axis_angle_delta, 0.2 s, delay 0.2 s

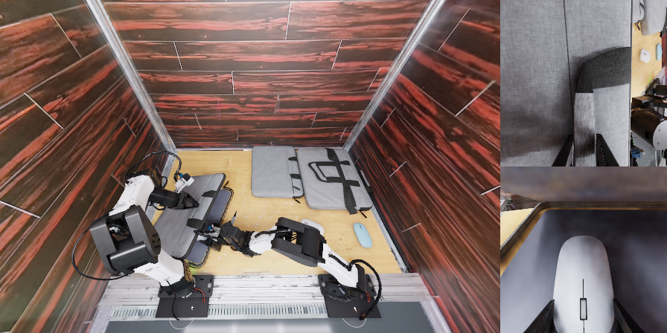R 184 268 19, 22 90 -36, 97 -24 0, 55. L 269 298 153, 8 -69 -72, -28 -71 65, 19. Camera -46 59 801, 63 0 -78, -1 -100 -1

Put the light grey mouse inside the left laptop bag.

right position: 0.3 0.6 0.5; rotation: 0.60 -0.27 -0.75 1.9; gripper: 5.0
left gripper: 0.0
